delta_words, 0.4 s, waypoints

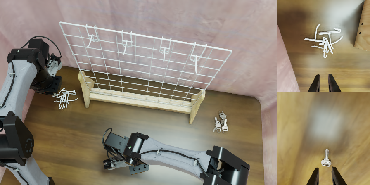R 2 891 109, 1 100 -1, -24 2 97, 24. L -324 819 355, -1 100 -1, 99 0 -17, 16. Camera 947, 1 92 40, 100 -1 0

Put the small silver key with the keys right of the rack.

R down 47 away 2 cw 1 open 1 L right 0 open 1
